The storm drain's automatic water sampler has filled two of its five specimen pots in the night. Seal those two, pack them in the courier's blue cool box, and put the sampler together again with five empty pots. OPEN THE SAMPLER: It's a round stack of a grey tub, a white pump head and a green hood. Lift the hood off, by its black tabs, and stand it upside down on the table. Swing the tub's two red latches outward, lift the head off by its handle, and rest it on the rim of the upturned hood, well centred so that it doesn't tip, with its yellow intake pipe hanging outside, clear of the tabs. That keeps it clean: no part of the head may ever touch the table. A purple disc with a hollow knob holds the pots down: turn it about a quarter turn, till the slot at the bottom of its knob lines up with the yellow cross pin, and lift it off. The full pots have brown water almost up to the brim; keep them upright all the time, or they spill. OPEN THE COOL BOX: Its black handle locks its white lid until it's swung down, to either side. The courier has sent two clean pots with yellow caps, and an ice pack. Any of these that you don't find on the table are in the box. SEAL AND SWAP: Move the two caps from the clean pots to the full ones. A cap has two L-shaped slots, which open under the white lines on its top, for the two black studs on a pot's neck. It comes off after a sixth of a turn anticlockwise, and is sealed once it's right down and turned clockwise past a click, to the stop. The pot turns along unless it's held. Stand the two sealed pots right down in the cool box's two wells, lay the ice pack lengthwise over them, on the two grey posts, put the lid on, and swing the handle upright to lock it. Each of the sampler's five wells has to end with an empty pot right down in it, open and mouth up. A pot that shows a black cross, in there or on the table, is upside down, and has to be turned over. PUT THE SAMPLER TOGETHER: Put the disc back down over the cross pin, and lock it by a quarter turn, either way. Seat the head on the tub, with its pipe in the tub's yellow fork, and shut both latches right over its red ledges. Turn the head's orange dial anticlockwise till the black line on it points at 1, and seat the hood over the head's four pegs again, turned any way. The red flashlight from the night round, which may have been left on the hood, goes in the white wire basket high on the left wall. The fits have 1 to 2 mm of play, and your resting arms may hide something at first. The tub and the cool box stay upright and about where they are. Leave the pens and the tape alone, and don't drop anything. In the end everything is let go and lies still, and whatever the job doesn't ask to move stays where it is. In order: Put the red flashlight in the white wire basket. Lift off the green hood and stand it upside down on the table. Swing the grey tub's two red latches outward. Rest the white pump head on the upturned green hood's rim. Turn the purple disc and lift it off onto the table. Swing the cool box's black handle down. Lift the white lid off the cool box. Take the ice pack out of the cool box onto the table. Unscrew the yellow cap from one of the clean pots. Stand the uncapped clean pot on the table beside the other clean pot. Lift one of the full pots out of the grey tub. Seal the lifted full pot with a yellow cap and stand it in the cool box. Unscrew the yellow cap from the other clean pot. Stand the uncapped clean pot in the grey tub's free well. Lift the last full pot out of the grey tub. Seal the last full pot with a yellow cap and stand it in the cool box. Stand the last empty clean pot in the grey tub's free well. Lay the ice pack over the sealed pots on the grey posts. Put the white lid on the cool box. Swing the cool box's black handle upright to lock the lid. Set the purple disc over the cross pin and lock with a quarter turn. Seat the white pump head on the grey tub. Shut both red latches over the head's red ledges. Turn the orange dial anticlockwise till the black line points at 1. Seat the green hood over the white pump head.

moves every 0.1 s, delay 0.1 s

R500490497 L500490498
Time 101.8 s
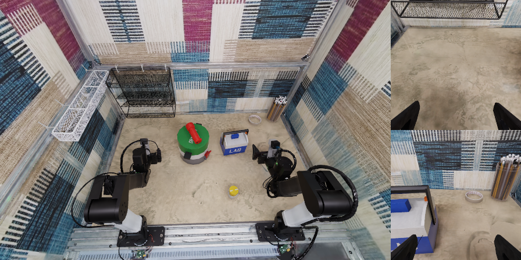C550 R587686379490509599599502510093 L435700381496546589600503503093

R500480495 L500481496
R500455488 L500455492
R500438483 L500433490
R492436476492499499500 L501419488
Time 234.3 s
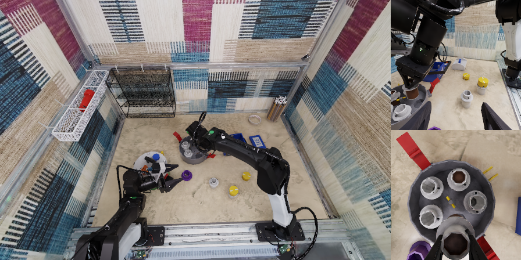C550 R502687377483585549596503529031 L482670333594500533533501406064

R522438429499485498490
R532454423498485497490 L511503501500504500500
R542470422498486496490 L521505502500508499500
R544488437498490497490 L545511505501516498500
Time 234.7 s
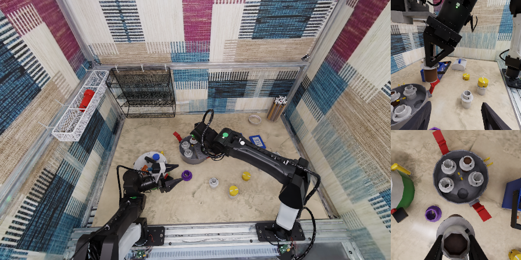C550 R508668356477585547591502541031 L484671332595500531531501405064

R540497451499494498490 L563512509503521496500
R530501468500496499490 L563503512508520494500
R522502476 L553492513512515492500
R516500484 L537480509515508492500
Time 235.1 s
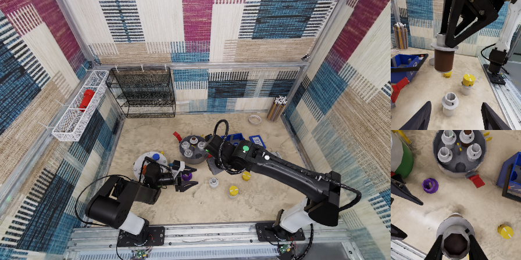C550 R520668340477587543588500547031 L503682333600503507507490401064

R513498488 L530482506512503494500
R510496492 L522487502507501496500
R508496494 L518493504503499498500
R507496496 L512497506
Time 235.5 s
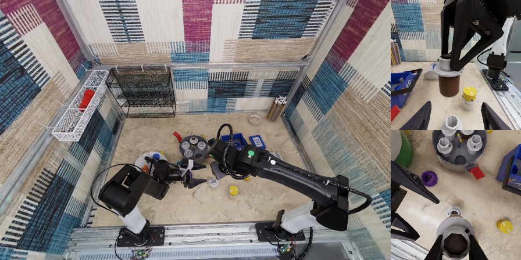C550 R522668337477588542587500549031 L511678334600497501501500400064

R506497498 L510498506
R505496499 L507500505
R505496499 L506501504
R505495499 L505502504
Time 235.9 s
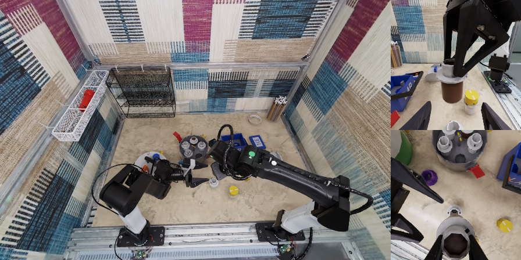C550 R523669336477588542587500549030 L513677334600496502502501400064

R505496499 L505502503
R504495500 L504501503
R502496501 L504501503
R499498502 L503501502
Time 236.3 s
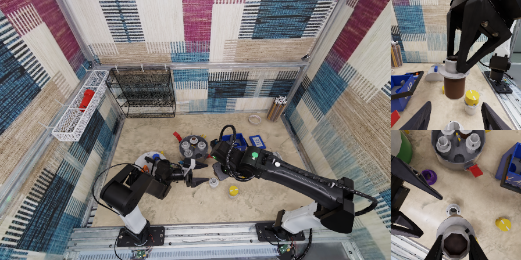C550 R524668336476587543587500548030 L514677335600496503503501400064

R499500501 L502501501
hold
hold
hold
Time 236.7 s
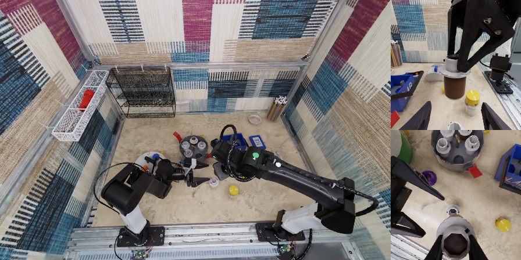C550 R524667336476587544588500548030 L514677335600496503503500400064

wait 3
L500499501
L500498501501501499500
L500497502
L500496502
L503496501
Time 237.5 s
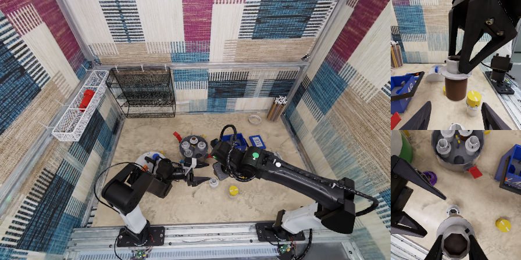C550 R524667336476587544588500548030 L515677336600496503503501400064

L508497500
L513498500
L518500500
L520502502
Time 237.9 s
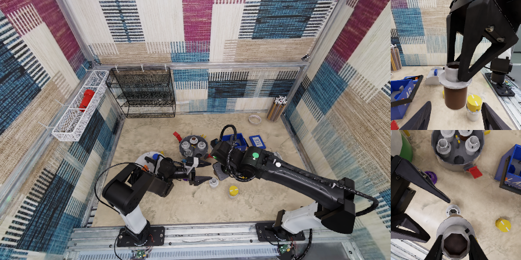C550 R524667336476587544588500548030 L518675336600495501501503400064

L522503503
L518502504
L514502504
L509503504
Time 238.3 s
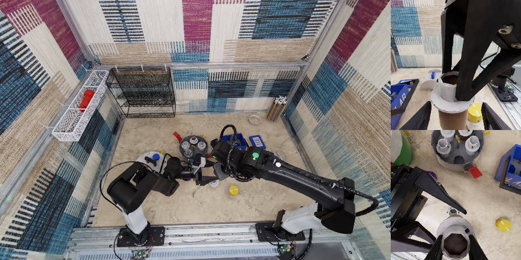C550 R524667336476587544588500548030 L524675335600495500500503400064

L506503503
L503503502500499501491
L501502502500499500491
L501502502500499500495
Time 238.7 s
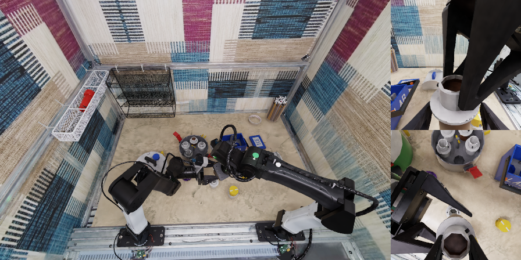C550 R524667336476587544588500548030 L526675336600495501501502400058

L500502501
hold
hold
L500499500500500500482
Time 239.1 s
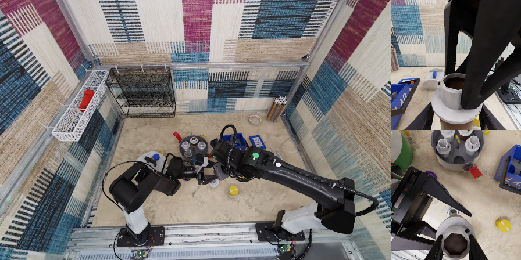C550 R524667336476587544588500548030 L526675336600496502502502400055

L500499500500500500482
L500499500500500500475
L500499500500500500483
L500499500500500500486
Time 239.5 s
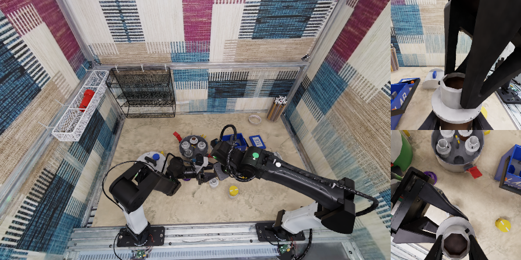C550 R524667336476587544588500548030 L526675336600496502502502400036

L500499500500500500486
L500499500500500500486
hold
R499500500499499500509
hold
R499499500499499500516
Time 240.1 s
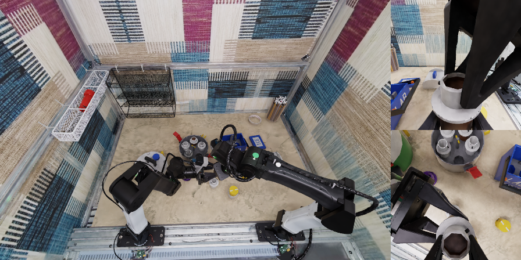C550 R524667336476587544588500548031 L526675336600496502502502400036

R499498500499499500516
R503489499501500503510
R506480497503500506500 L500498500
R523473490504502507500 L500497500
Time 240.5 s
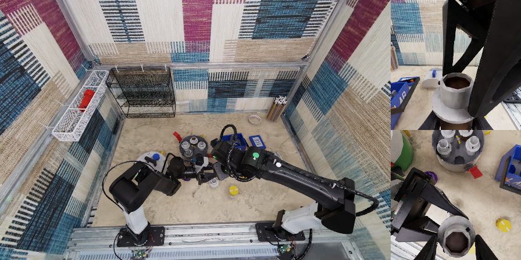C550 R524667336475586544588501548046 L526676336600496502502501400036

R539471484504503507500 L500497500
R553491484503507503500 L500497500
R560514488500509499500 L500497500
R554545505498513496506 L500498500
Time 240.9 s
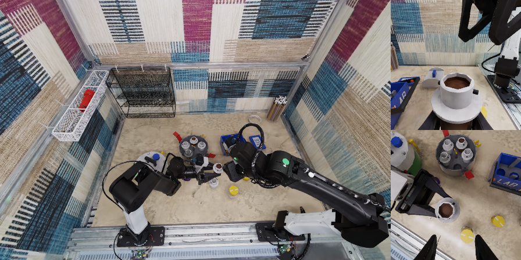C550 R535657331466580550588508547046 L526676336600496502502501400036

R544563519498514495506 L500498500
R533570528499513497505 L500497500
R525568533502511500500 L500498500
R521561536505510503500 L500498500
